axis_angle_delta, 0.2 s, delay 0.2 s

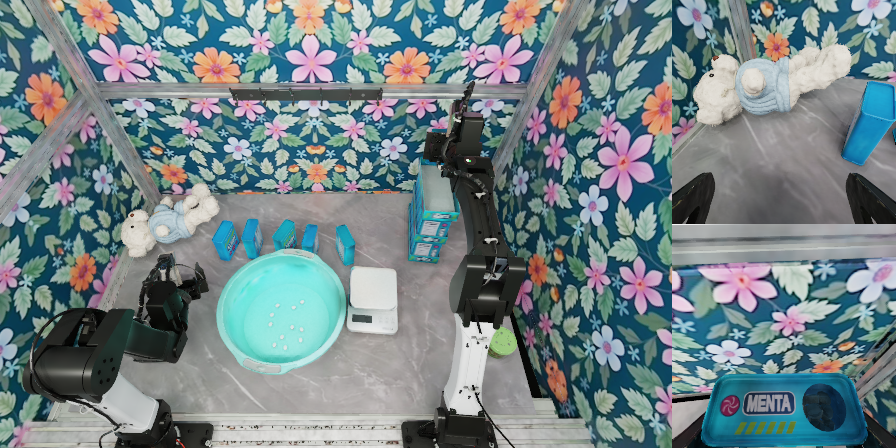R 633 -357 322, 91 -9 -41, -10 -99 0, 79. L 378 350 106, 93 28 -24, 28 -96 -6, 94. Camera -112 -61 905, 63 -1 -78, -1 -100 0

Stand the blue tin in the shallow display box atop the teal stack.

right position: 1.3 0.2 -4.2; rotation: 0.07 1.00 0.00 2.5; gripper: 7.2
left position: 0.0 0.0 0.0
